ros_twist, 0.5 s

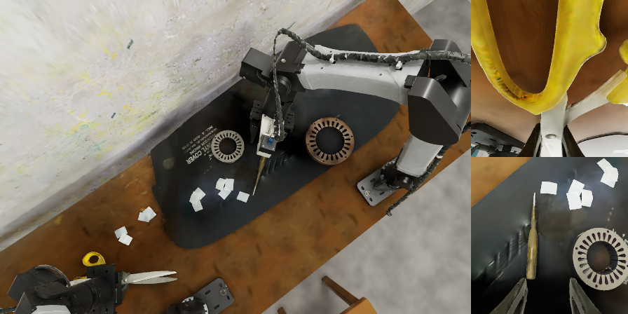R 260 -59 60, -32 50 -81, 75 65 11, 44. L 155 400 39, -11 -20 -97, 89 -46 -1, 21. Camera 153 88 764, 15 -10 -98, -54 -84 0

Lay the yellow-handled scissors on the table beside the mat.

right_twist: {linear: {x: -0.001, y: -0.001, z: -0.001}, angular: {x: 0.00, y: 0.01, z: 0.00}}
right_gripper: {position: 0.044}
left_twist: {linear: {x: 0.000, y: 0.000, z: 0.000}, angular: {x: 0.00, y: 0.00, z: 0.00}}
left_gripper: {position: 0.000}
